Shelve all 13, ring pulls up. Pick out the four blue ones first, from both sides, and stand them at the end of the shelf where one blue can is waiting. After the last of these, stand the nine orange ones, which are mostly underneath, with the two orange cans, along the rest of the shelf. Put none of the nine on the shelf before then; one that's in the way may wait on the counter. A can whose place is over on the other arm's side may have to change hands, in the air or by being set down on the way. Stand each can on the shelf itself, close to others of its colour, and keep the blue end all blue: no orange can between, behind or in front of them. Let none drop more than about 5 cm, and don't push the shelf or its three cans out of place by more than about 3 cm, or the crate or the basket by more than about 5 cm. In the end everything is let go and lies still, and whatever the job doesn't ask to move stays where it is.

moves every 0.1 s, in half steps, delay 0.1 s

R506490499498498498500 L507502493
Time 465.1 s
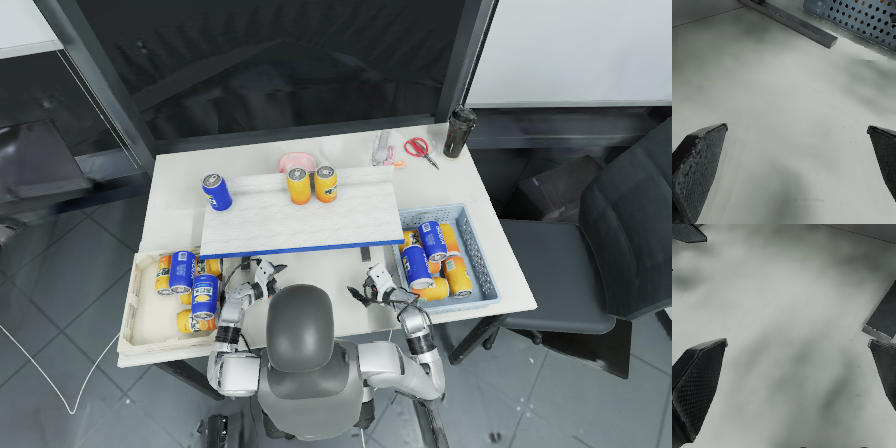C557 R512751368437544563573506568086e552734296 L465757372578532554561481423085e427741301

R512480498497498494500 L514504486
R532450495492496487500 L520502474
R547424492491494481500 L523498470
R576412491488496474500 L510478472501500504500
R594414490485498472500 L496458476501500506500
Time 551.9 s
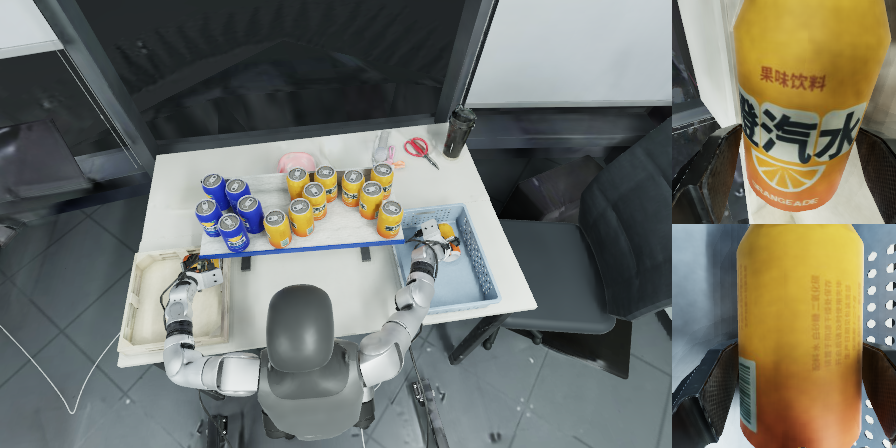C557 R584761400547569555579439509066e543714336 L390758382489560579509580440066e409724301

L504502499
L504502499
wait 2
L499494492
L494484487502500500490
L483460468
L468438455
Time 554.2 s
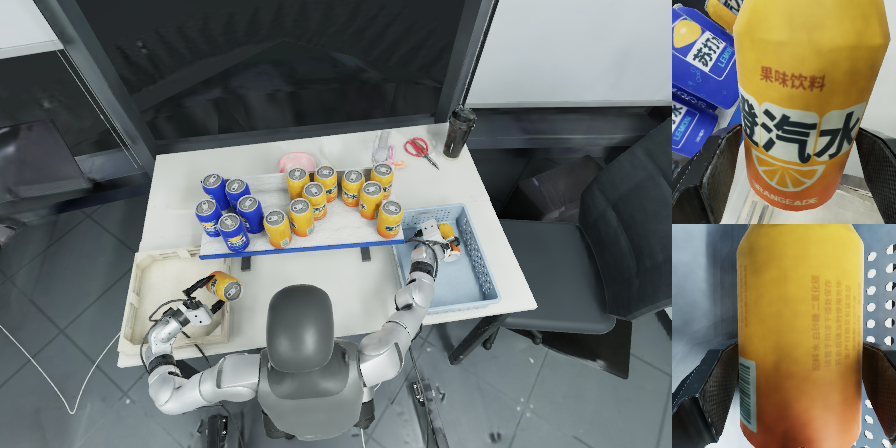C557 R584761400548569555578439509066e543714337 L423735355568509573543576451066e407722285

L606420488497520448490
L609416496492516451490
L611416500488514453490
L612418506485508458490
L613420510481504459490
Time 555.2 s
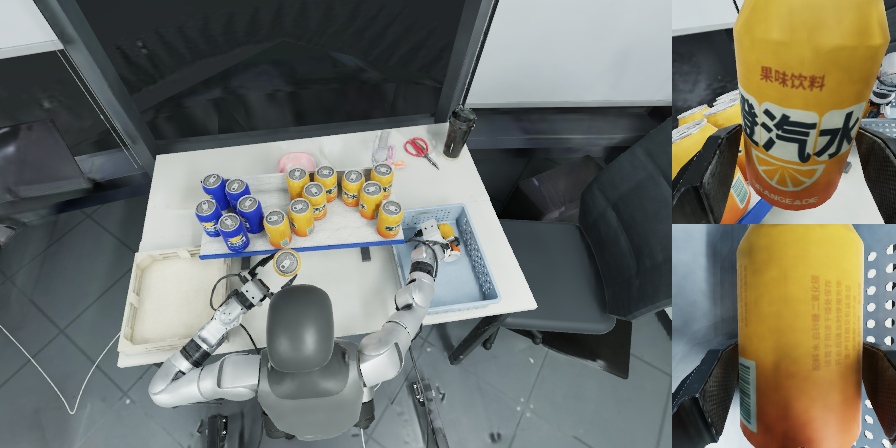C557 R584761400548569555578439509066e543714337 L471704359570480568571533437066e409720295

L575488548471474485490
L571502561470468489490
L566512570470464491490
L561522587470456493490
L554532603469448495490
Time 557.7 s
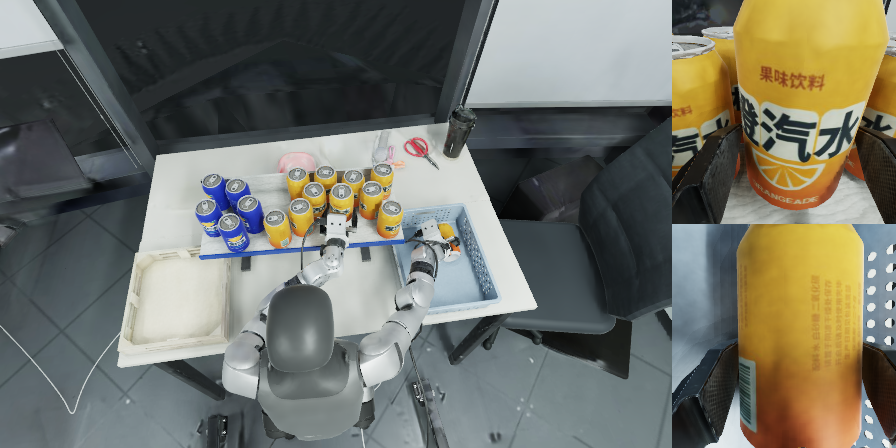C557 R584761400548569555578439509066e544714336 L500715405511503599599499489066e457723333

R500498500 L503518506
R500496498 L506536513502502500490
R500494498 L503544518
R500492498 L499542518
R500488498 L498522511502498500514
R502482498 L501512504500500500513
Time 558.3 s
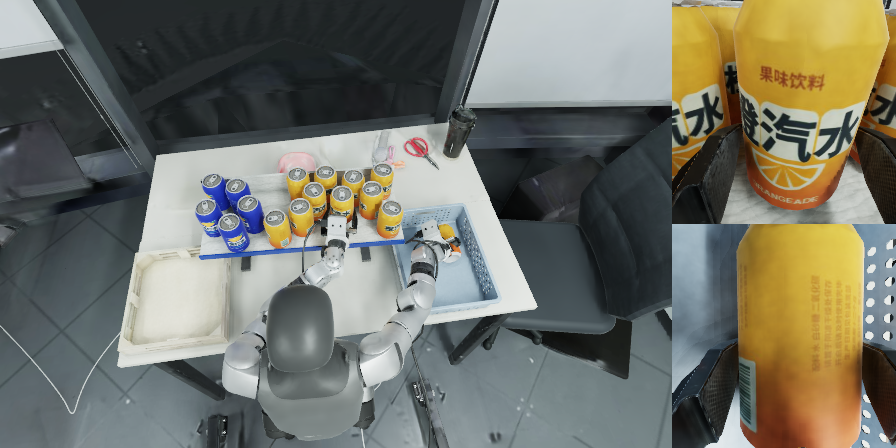C557 R585760399548569553578438510066e546714334 L501721408511502599599498489067e459724332

R503464493 L499506496500500500510
R502448489 L496518490492500503500
R503420483512496500490 L495516483492500503500
R499404480516492501490 L494516479492500503500
R490388479531484503490 L493514469492500503500
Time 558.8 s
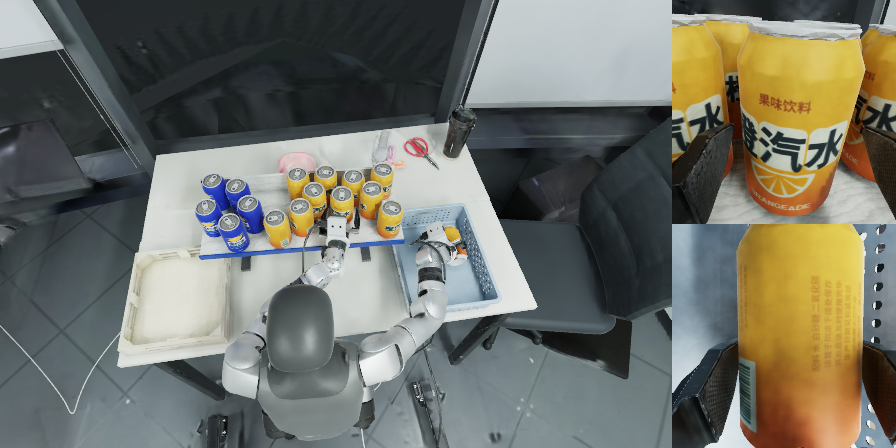C557 R588752392549569552577437510066e554714326 L501718406511499599599497489077e457725332

R479384485543476503490 L493508459492500503500
R466378489553472503490 L489496437492502503500
R459362497561470504490 L487488421492502503500
R451350498568470505490 L471466412499502496500
R448340494571470502490 L457450412506500489500
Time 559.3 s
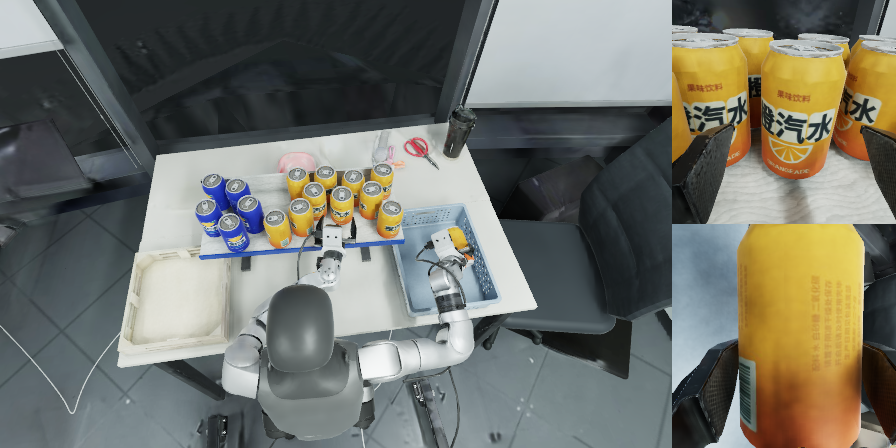C557 R584738383537557573578438508066e563713307 L497713393511499599599496489077e451729330

R435334489576470504490 L432436422518498477500
R425334478578470505490 L414430433527494469500
R414336470578470507490 L392434449534490462500e446536456
R405342463576468508490 L380436459538488459500e445536448
R392360461573470510490 L365450468538482463500
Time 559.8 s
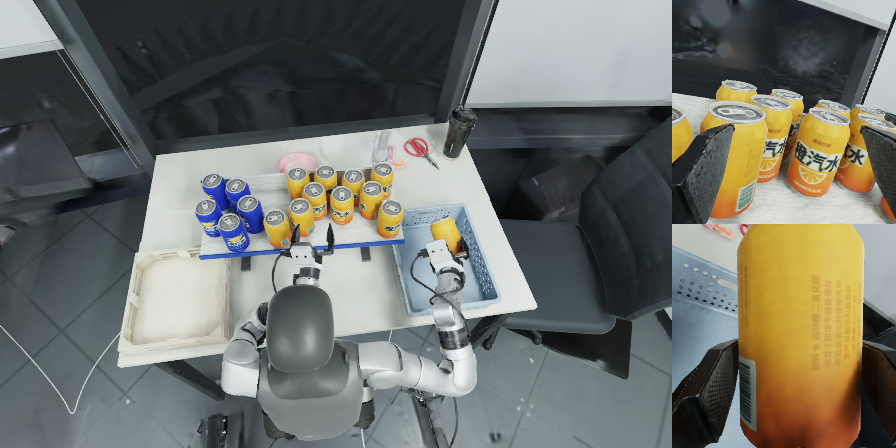C557 R568713378517520597583444497066e562721294 L478696379503475597596474491077e440734323

R384376461569470513490 L357460471537478467500
R372398465564472520490 L354480474535474476500
R365414470561472524490 L352492476532470485500
R369444481551474528490 L350508476528464497500
R375470492543474529490e478524516 L350518474524462508500
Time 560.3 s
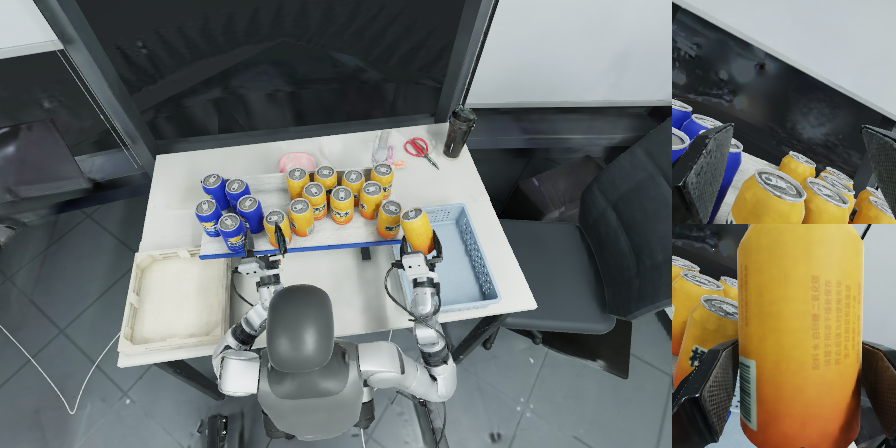C557 R542696373499478598592462493066e554732294 L446690373478450584591459500077e428739307

R389490504536478533490 L355528467518460525500
R394498510534480535490 L358530461514462536500e463492409
R405518524529484538490 L379528457507468543500e467484414
R407538536522486537490 L395524455502472546500
R416554546518488534490 L429518465496482539500
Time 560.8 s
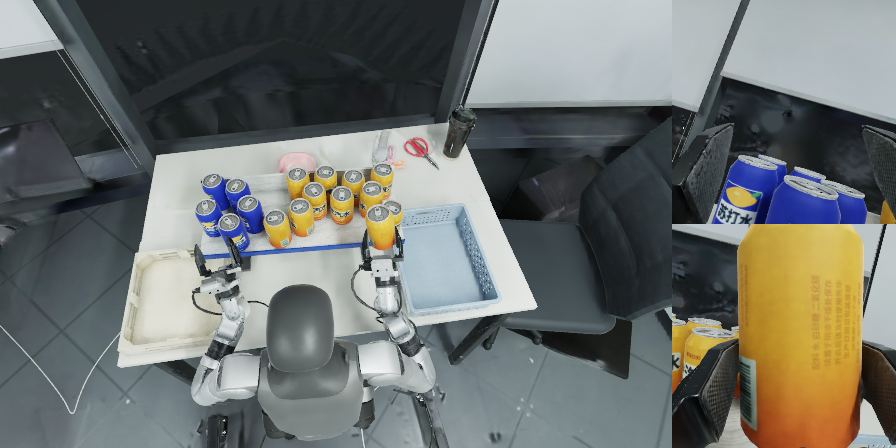C557 R521700379497460591599488498066e545740301 L419694364473434570596481519077e419737291

R426558553515490530490 L449516476494488527500
R454552554513494518490 L472516490492494513500
R474542551510496511490 L482518499491496506500
R491524534509496505490 L487520504490496502500
R495508521509496505490 L488520504490496500500
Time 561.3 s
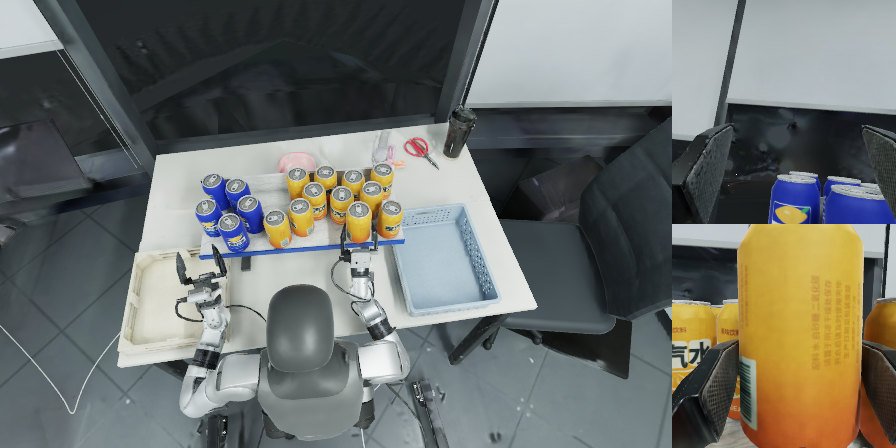C557 R511714392499457590600498500066e534744308 L414693360479429568597493523077e416734285

R497490505511496504490 L488522504490496500500
R497480496511498506490 L488520504490498500500
R498476490509498507490 L491516506492498499500
R496474490509498507490 L492510503494498499500
R496474490509496507490 L496506503
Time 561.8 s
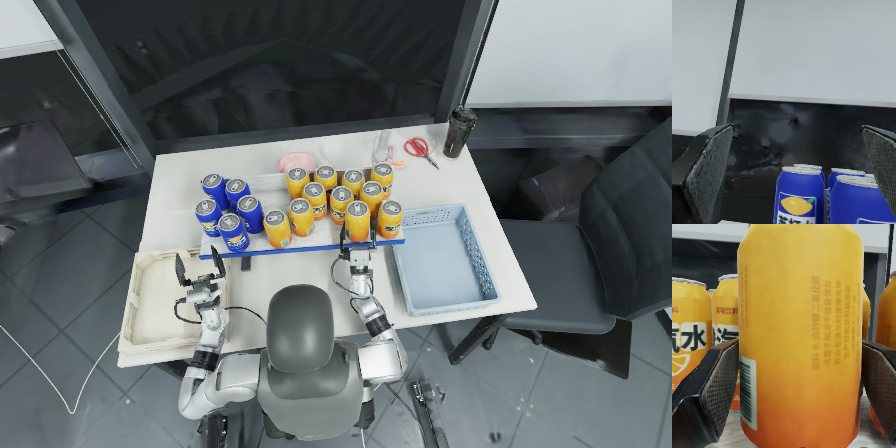C557 R511716393498457590600498501066e533744310 L413696361478432570597494524077e416734285

R496476490509496507490
R499478492509498505490
R501484496507498505490
R502492498
hold
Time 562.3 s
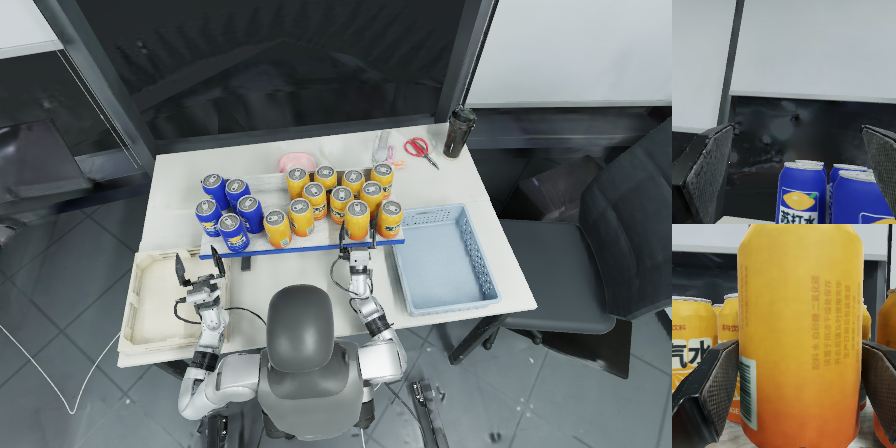C557 R511713392498453588600500502066e532744310 L413696361478433571597494524077e416734284

hold
hold
R501512506
R502520510
R501532518502500500490
R499538520504502497490
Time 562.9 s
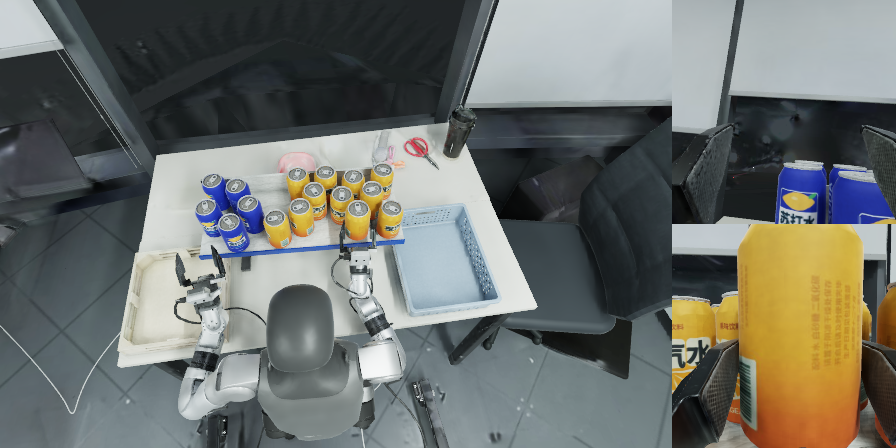C557 R511715394499453588600502502066e531744311 L413696361478433571597494524077e416734284

R499532516
R500528510
R499514504502500498514
R498506502502498498508
R498502500500500498506
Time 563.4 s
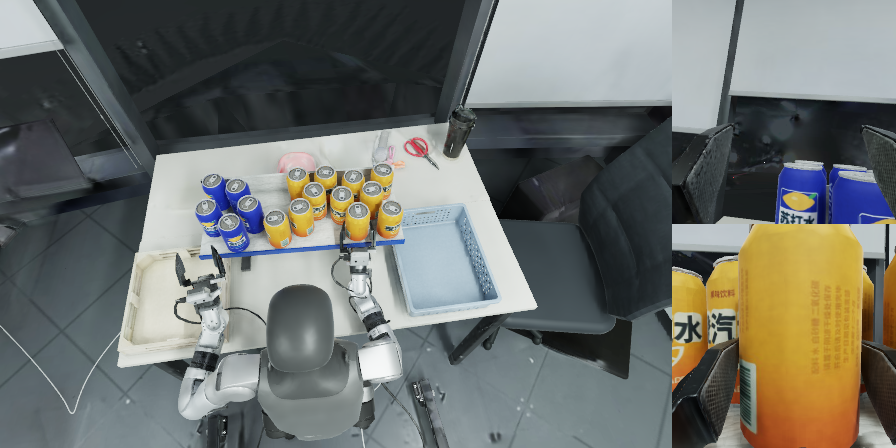C557 R511717395499448585600502502075e529744313 L413696361478433571597494524077e416734284

R499518504493500497500
R501520504493502497500
R501520504493502497500
R501516496493502497500
R500510486494500499500
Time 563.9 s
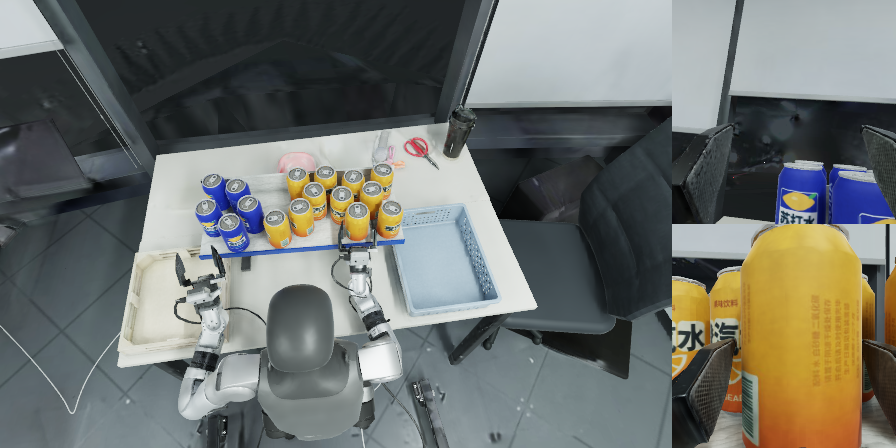C557 R511719396499450586600501502074e530744312 L413696361478433571597494524077e416734284

R499500468
R497492458
R496486442
R497482432
R496480440502498498507
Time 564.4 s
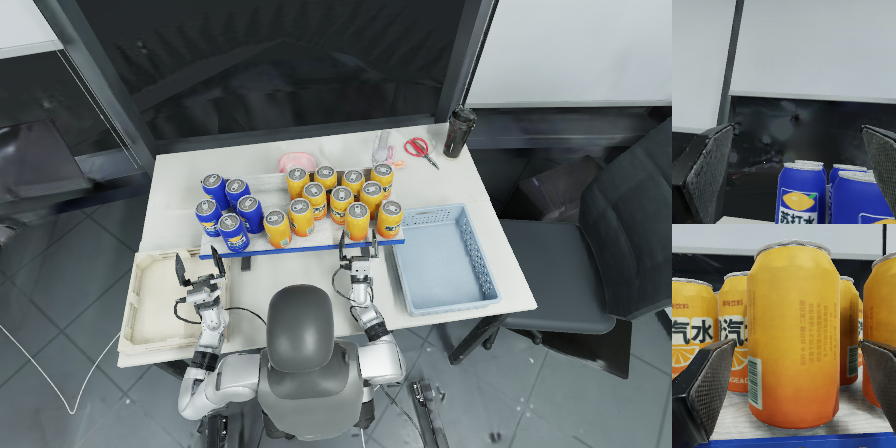C557 R512718386499452588600501501074e532745305 L413696361478433571597494524077e416734284

R495480456502498498507
R494488479
R496496490
R496502499
R498504498
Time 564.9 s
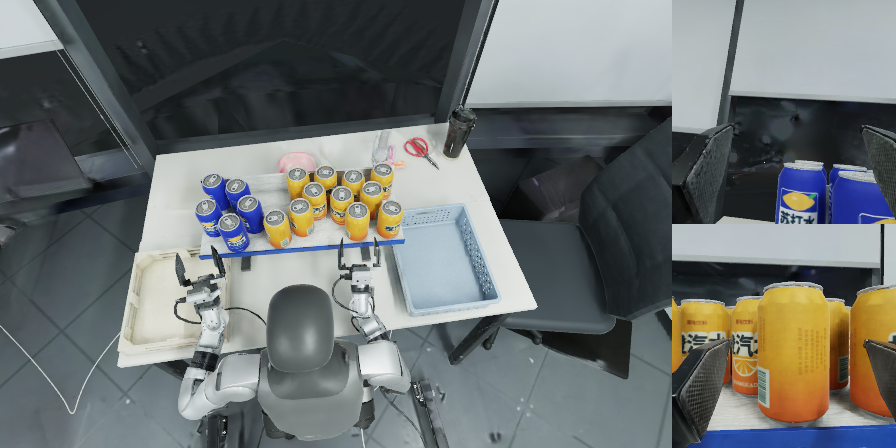C557 R512715380498450587600501502080e534745299 L413696361478433571597494524077e416734284

R498506500
R498506500
R498506500
R500504500
R500504500
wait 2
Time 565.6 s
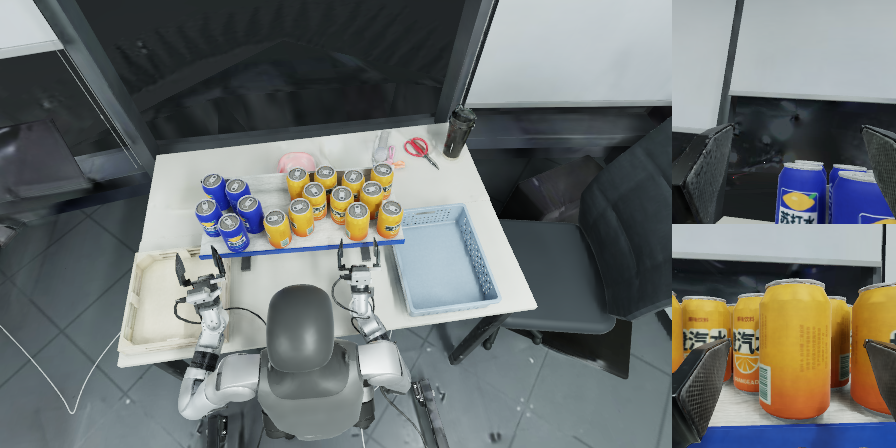C557 R511716380498451587600500502080e534745299 L413696361478433571597494524077e416734284

hold
hold
hold
hold
hold
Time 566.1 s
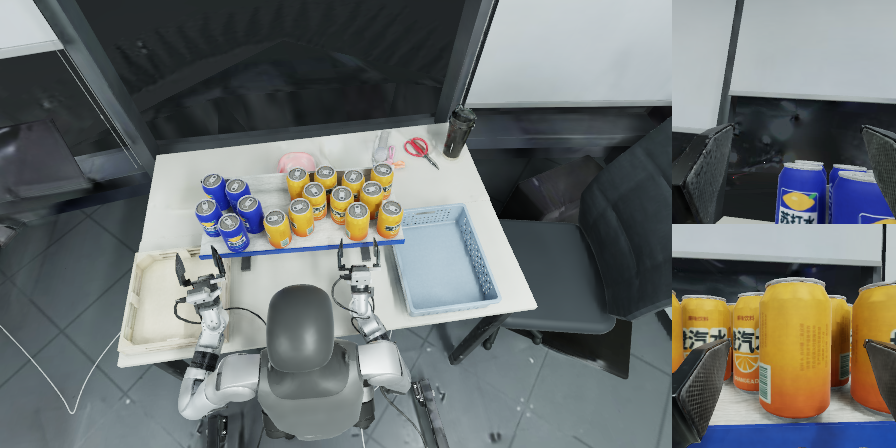C557 R511716380498451587600500502080e534745299 L413696361478433571597494524077e416734284

hold
hold
hold
hold
hold
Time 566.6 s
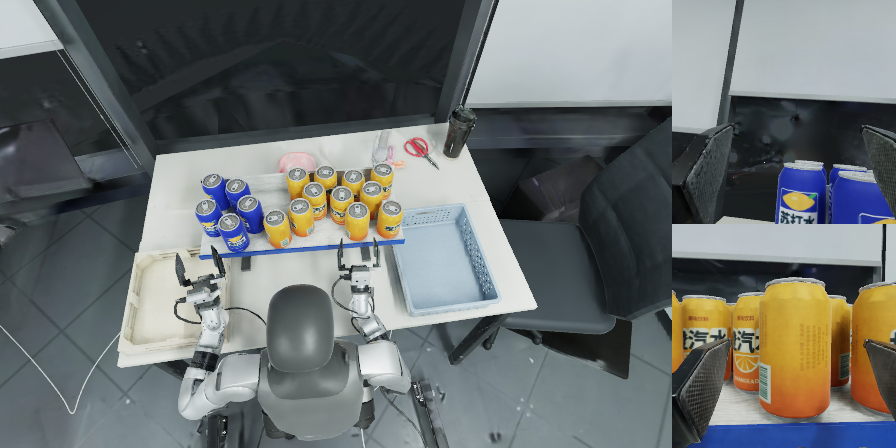C557 R511716380498451587600500502080e534745299 L413696361478433571597494524077e416734284

done
